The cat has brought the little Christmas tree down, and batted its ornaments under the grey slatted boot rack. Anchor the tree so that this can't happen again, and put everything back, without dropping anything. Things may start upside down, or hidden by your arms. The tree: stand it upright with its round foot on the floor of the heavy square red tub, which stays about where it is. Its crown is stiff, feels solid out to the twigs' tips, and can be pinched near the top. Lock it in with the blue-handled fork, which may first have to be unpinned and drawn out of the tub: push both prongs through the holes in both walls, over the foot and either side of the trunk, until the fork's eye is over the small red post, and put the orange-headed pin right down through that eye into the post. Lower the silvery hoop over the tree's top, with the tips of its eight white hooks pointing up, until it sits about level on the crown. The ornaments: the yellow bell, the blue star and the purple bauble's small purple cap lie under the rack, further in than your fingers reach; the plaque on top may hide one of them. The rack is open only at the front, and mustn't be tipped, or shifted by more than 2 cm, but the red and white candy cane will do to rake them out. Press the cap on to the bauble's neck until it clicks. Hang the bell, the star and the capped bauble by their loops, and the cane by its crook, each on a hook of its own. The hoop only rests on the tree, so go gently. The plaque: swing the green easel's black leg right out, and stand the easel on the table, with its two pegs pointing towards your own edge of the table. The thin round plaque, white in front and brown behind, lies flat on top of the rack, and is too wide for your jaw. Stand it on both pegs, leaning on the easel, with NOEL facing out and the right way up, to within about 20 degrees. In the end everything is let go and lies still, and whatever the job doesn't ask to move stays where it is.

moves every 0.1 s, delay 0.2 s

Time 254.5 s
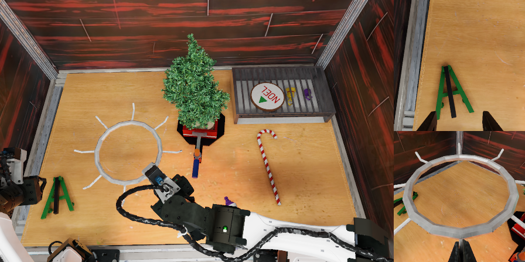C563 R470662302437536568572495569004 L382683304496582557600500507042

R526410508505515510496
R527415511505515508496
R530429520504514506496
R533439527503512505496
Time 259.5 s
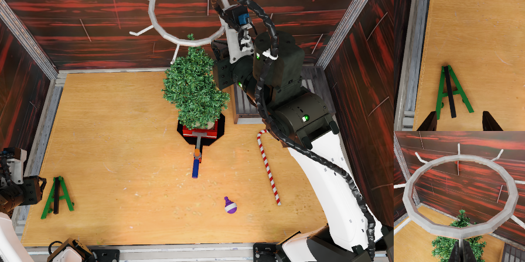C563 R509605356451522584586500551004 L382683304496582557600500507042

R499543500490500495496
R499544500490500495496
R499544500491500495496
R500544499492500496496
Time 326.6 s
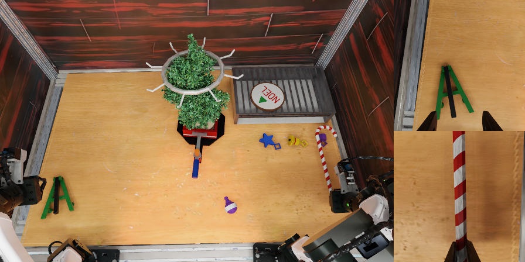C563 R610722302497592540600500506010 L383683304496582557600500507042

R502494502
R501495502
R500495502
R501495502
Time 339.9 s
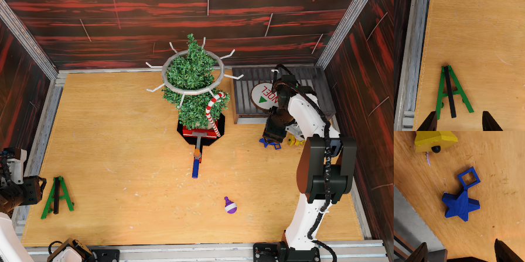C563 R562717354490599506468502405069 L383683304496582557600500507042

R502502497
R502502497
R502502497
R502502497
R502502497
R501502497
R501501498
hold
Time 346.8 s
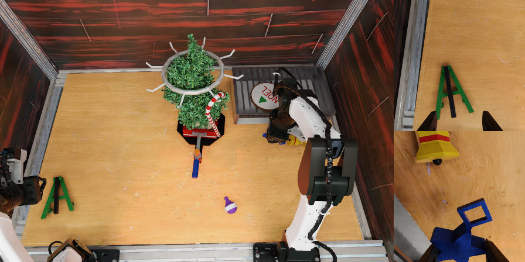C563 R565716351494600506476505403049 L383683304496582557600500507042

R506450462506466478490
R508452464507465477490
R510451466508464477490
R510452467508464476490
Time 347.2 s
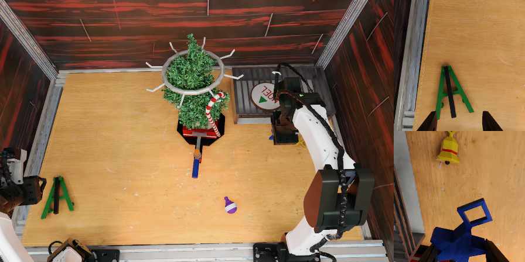C563 R566700342507599515507515401049 L383683304496582557600500507042

R510451468508464476490
R509452469508464476490
R509453470508464476490
R498457473509465476490
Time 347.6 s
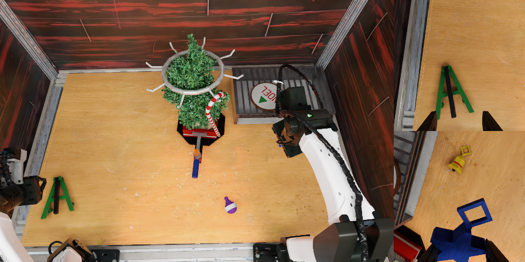C563 R569685332520593530545519412049 L383683304496582557600500507042

R487460478509467476490
R467467485510471478490
R456473491511476479490
R446478496512480481490
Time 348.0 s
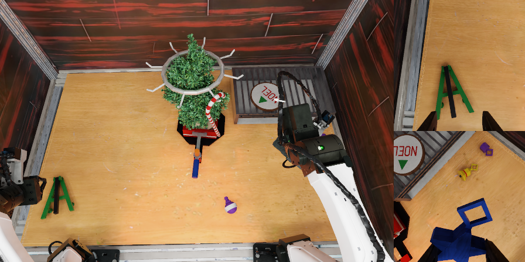C563 R566672324525585547576513437049 L383683304496582557600500507042

R444478498514484482490
R443476501516488484490
R441471503518490487490
R440466504520490489490
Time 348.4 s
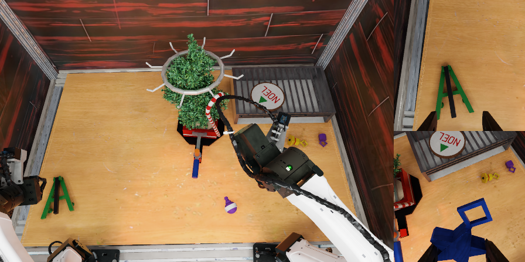C563 R545668321524576561594498465049 L383683304496582557600500507042

R440465504521489490490
R440466503520488489490
R439466503520487489490
R436466503519486489490
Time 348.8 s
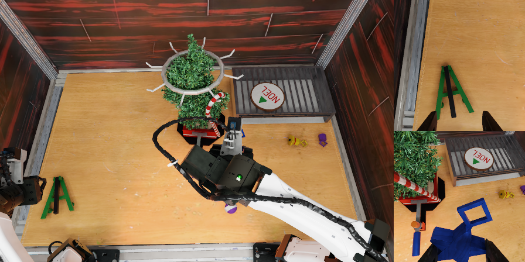C563 R519663321520562576598485486049 L383683304496582557600500507042

R435466502519485489490
R437466504518485490490
R439467505517485490490
R458471511514489493490
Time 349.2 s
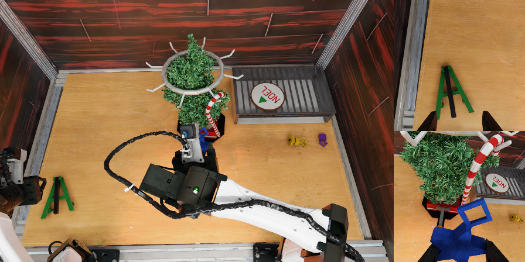C563 R500658320514550586597474499049 L383683304496582557600500507042

R474475515512493497490
R489480518509497500490
R497484519507499502490
R502488517505500503490
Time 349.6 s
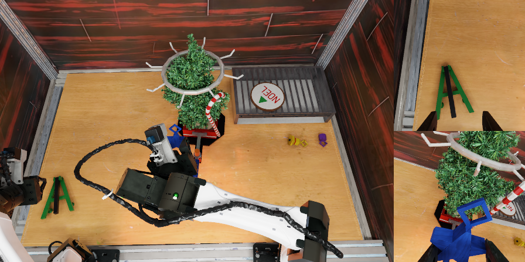C563 R486654323506540591593464509049 L383683304496582557600500507042

R503487514504500504490
R501485509504500506490
R501483507504500507490
R501484504503499507490
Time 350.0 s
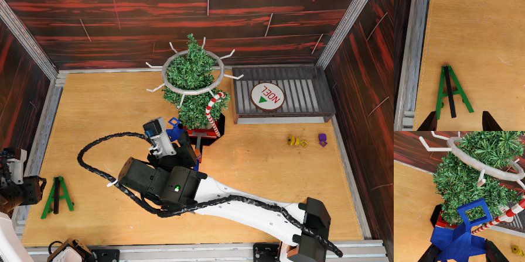C563 R486655328508538592591460509049 L383683304496582557600500507042

R501485503503499507490
R501484501502499507490
R501484500502500508490
R501485499502500508490
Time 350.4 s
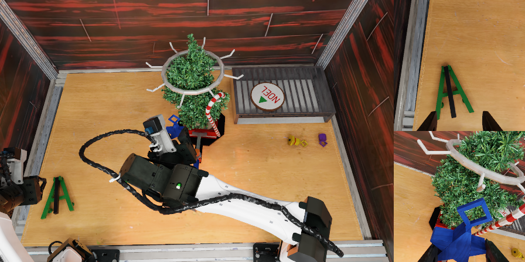C563 R486655330508537593591460508049 L383683304496582557600500507042

R501484499502500508490
R501484499502500508490
R501485499502500508490
R501485499502500508490
R501484499502500508490
R501484499502500508490
R501484499502500508490
R501485499502500508490
R501484499502500508490
R500486500502500507490
R499487500502500507490
R499488500502500507490
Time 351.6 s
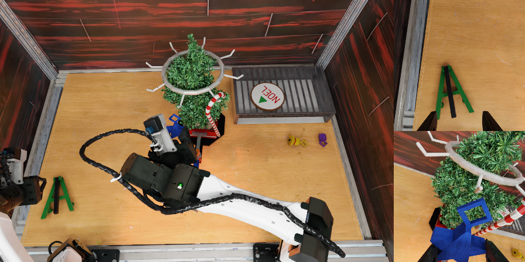C563 R487654330507537593591460509049 L383683304496582557600500507042

R499488500502500506490
R499488500502500506490
R500488500502500506490
R500488500502500506490
R500488500502500506490
R500489500501500506490
R500489500501500506490
R500490500501500505490
R499490500501500505490
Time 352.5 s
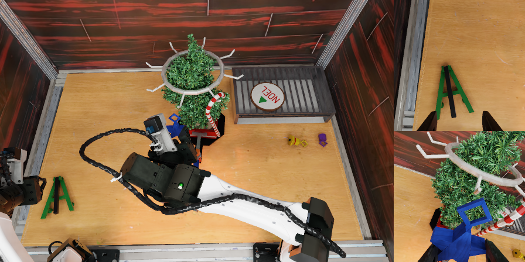C563 R486654330507537593592461508049 L383683304496582557600500507042

R500490500501500505490
R500491501501500505490
R500491502501500505490
R500492505501500505490
R500494508501500505490
R500495509501500504490
R500497510501500504490
R499499508501500503490
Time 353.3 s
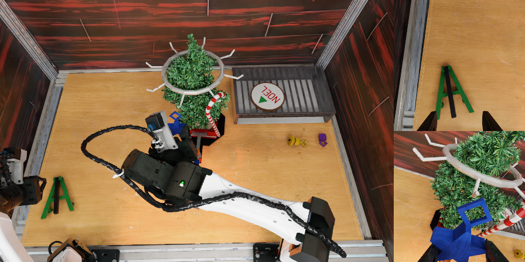C563 R487653331507536593593463508048 L383683304496582557600500507042

R499501507
R498500505
R498500504
R498499503
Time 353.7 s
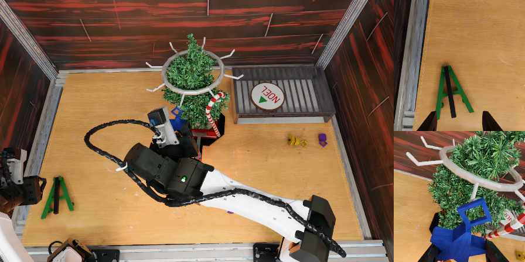C563 R487654334507536593593464506048 L383683304496582557600500507042

R498500502
R498500501
R498500501
hold
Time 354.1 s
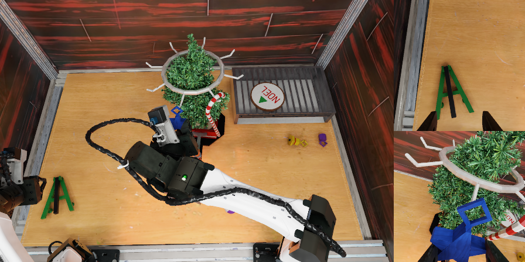C563 R487654335507536593593465507048 L383683304496582557600500507042

hold
R498499499
R497498497
R497498496
R497497496
R498497497
R498497498
R497496498
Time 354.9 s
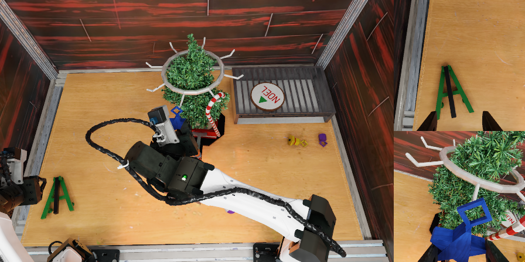C563 R487654335507536593593464507048 L383683304496582557600500507042

R497496498
R497496498
R497496498
R497496498
R497496498
R497496498
R497497499
R499498500
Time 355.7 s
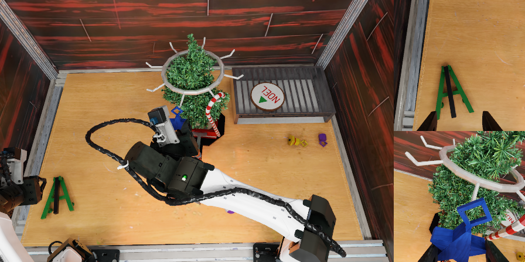C563 R487654334507536593593465507048 L383683304496582557600500507042

R499500500
hold
R500500501
R500501502
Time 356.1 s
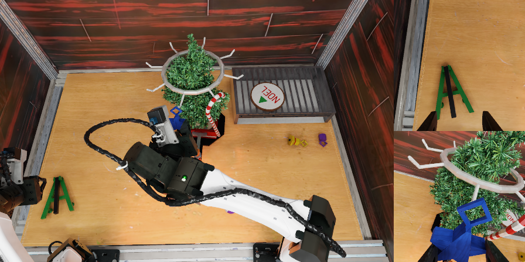C563 R487653334506536593594466507048 L383683304496582557600500507042

R500502504
R500502506
R501504507
R500506507
R500507507
R501509507
R502511506
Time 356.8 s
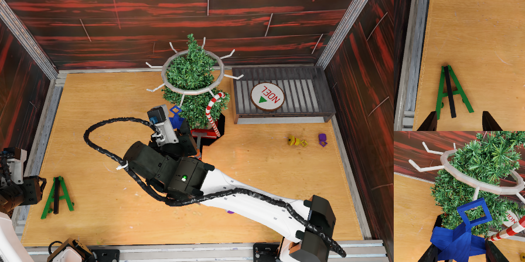C563 R486652335506535593594468506048 L383683304496582557600500507042

R502511506499499497490
R502510505499499497490
R501508504
R501507503
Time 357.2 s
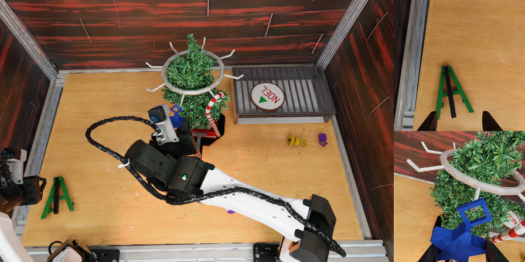C563 R487653336506535593594468506048 L383683304496582557600500507042

R502507503
R502507503
R502507503
R502507503
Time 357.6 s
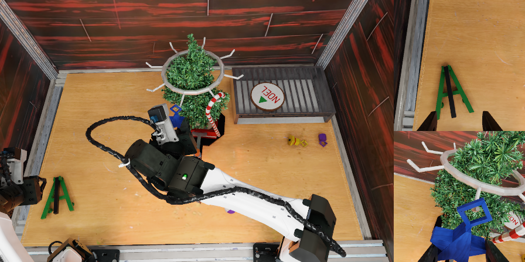C563 R486653336506535593594468506048 L383683304496582557600500507042

R502507503
R502507503
R502507503
R502505502
R501503501
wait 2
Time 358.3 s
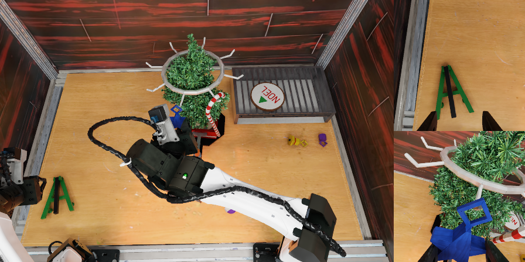C563 R487655336506536593594466507048 L383683304496582557600500507042

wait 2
R500498498
R500497496
R499495494
R499493492
R500492493
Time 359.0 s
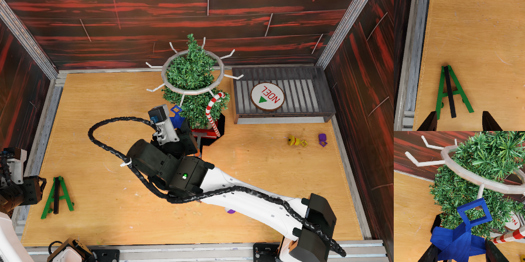C563 R487655336506536593594465507048 L383683304496582557600500507042

R499490493
R499490495501502502490
R500490496501502503490
R500491497501502502490
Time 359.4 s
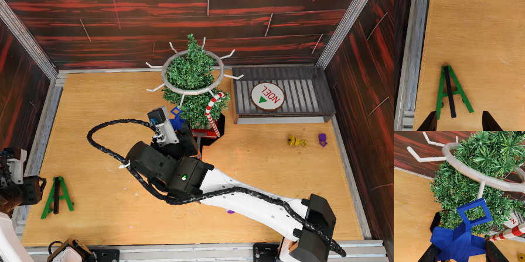C563 R487656335506537593593464508048 L383683304496582557600500507042

R500494498
R499494498
R499494498
R498494498
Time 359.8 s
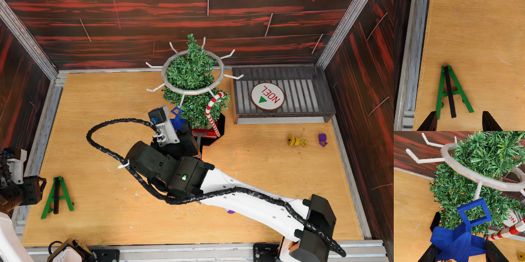C563 R487655335506537593593465508048 L383683304496582557600500507042

R498494498
R498493498
R498493498
R498493499
R498494499
R498494498
R498494499
R498494498
R498494498
R498494498
R498494499
R498494499
R498494499
R498494498
R498494498
R498495499
R499497499
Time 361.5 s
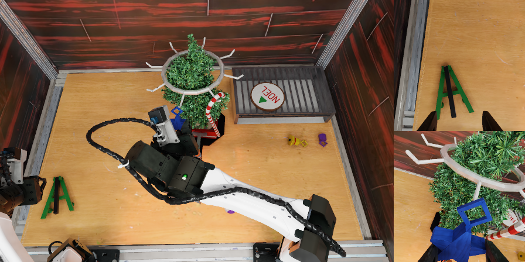C563 R487654335506537593593465508048 L383683304496582557600500507042

R499497499
R499497499
R499497499
R498497498
R497496496
R497496497
R498497498
hold
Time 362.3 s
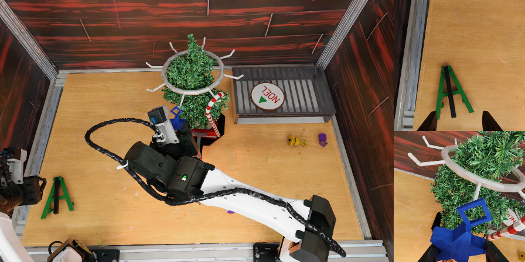C563 R487653334506537593594466508048 L383683304496582557600500507042

hold
hold
hold
hold
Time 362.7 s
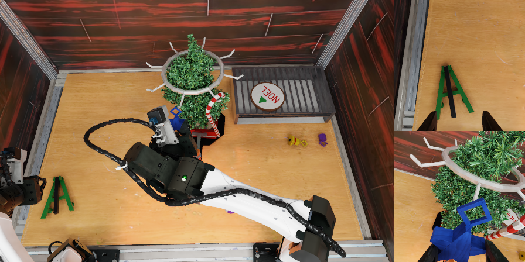C563 R487653334506537593594466508048 L383683304496582557600500507042

hold
hold
hold
hold
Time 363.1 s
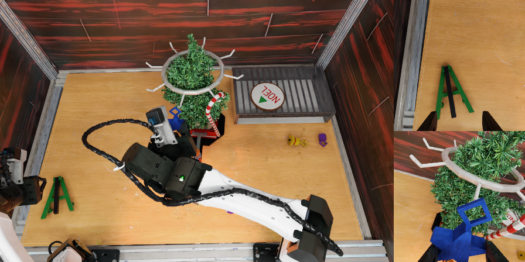C563 R486653334507536593594466506048 L383683304496582557600500507042

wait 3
R499501501
R500501503
R501501505
R501502506
R501503507
R501505507
R502507507
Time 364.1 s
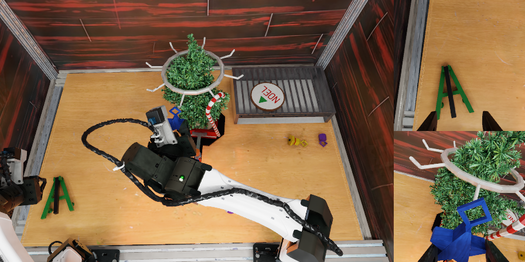C563 R486653334507536593594466506048 L383683304496582557600500507042

R502509506
R502510505
R502509505
R502509504
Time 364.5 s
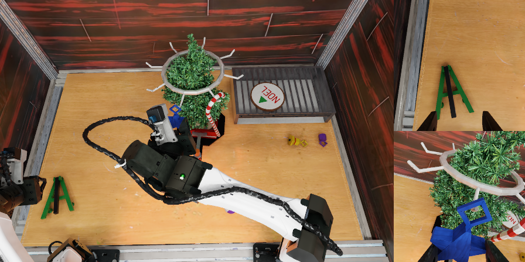C563 R486653335507535593594467505048 L383683304496582557600500507042

R502508504
R501508503
R501508503
R501508502
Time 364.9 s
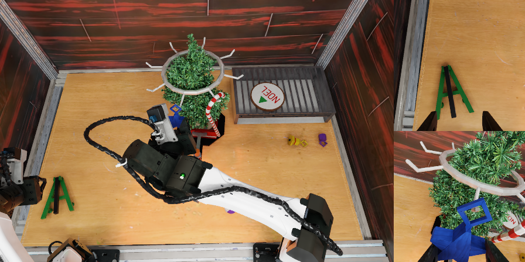C563 R486653336507535593594467505048 L383683304496582557600500507042

R502508502
R502508502
R502508502
R502507502
R502507502
R502507502
R502507502
R502507502
R501505502
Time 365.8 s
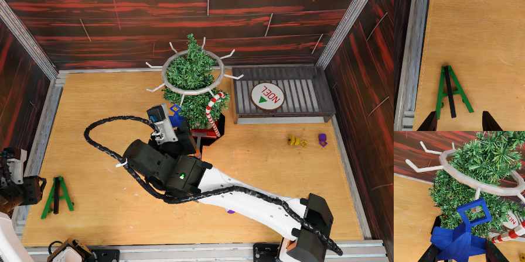C563 R486653336507535593594466505048 L383683304496582557600500507042

hold
hold
hold
hold
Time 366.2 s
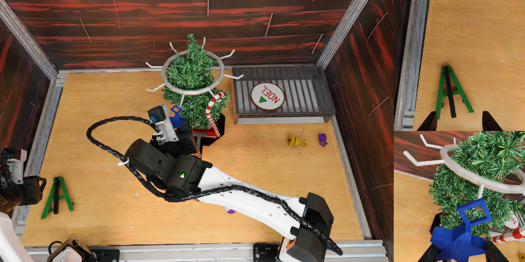C563 R487655337507536593593465506048 L383683304496582557600500507042

hold
hold
hold
hold
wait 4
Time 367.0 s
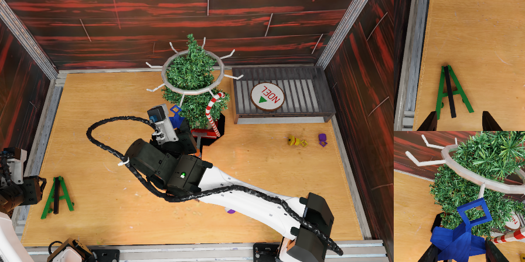C563 R486655337506537593594466507048 L383683304496582557600500507042

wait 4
R500499498
R500497496
R500495494
R500494492
R500493493
R499491493
R499490495502501502490
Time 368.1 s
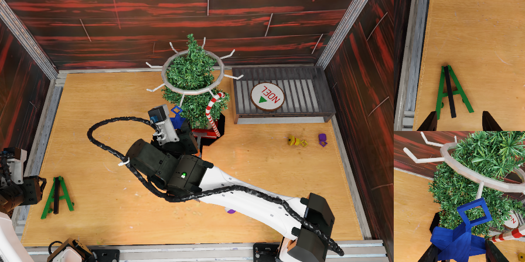C563 R487656336507538592593464508048 L383683304496582557600500507042

R499489497503501502490
R499489498503502503490
R499489498503502503490
R499490498503501502490
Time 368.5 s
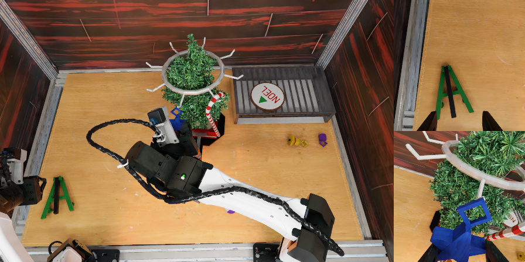C563 R487656335507538592593464508048 L383683304496582557600500507042

R499490498503501502490
R499490498502501502490
R498490498502501502490
R498491498502501502490
R498491498502501502490
R498491498502501502490
R498491498502501502490
R498492498502501502490
R498491498502501502490
R498491498502501502490
R498491498502501502490
R498491498502501502490
R498491498502501502490
R499493498502501502490
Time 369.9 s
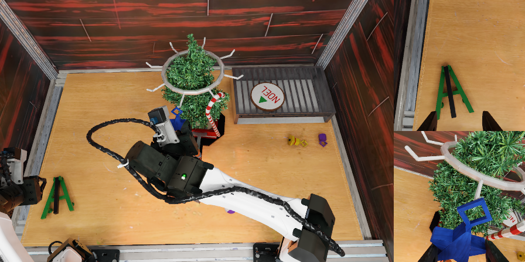C563 R487655335507538592593464508048 L383683304496582557600500507042

R500497499
hold
hold
hold
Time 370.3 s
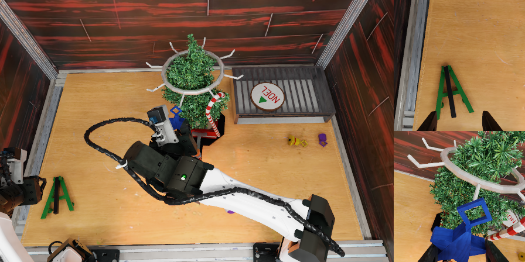C563 R487653335506537593594466507048 L383683304496582557600500507042

hold
R500500501
R500501503
R500502505
R501503506
R500505506
R500506506
R501508506
R502509506
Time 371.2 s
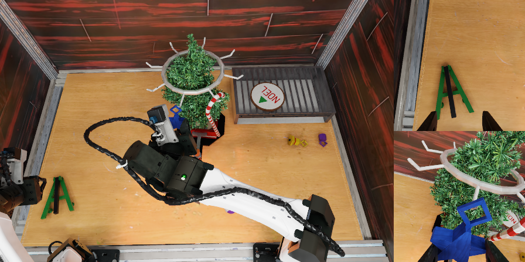C563 R487653335506536593594467506048 L383683304496582557600500507042

R502509505
R501508504
R501507504
R501508503
